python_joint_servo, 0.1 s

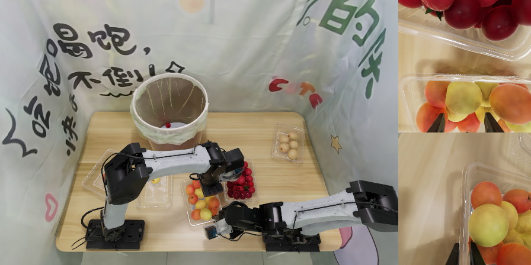R joints 88 63 16 -3 10 -31, 38 -45 37, 19 62 -76, 86 26 44, 13. L joints -67 111 84 -65 0 5, 138 -16 70, -2 3 -100, -95 -31 1, 43. Camera -152 21 898, 54 0 -84, 1 -100 1
right.servo_j([1.533, 1.106, 0.271, -0.044, 0.169, -0.535])
right.gripper.move(0.013)
left.servo_j([-1.163, 1.945, 1.466, -1.128, 0.007, 0.086])
left.gripper.move(0.043)

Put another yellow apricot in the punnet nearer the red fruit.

right.gripper.move(0.010)
left.servo_j([-1.165, 1.965, 1.410, -1.028, 0.003, 0.091])
left.gripper.move(0.042)
